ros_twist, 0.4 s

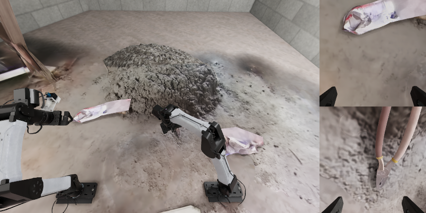R 338 -137 98, 24 -26 -94, 26 -91 32, 79. L 275 450 297, 46 1 -89, 2 -100 0, 95. Camera -94 -36 872, 62 -2 -79, -1 -100 1

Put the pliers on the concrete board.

right_twist: {linear: {x: 0.089, y: -0.029, z: -0.045}, angular: {x: 0.04, y: -0.07, z: -0.16}}
right_gripper: {position: 0.084}
left_twist: {linear: {x: 0.000, y: 0.000, z: 0.000}, angular: {x: 0.00, y: 0.00, z: 0.00}}
left_gripper: {position: 0.095}
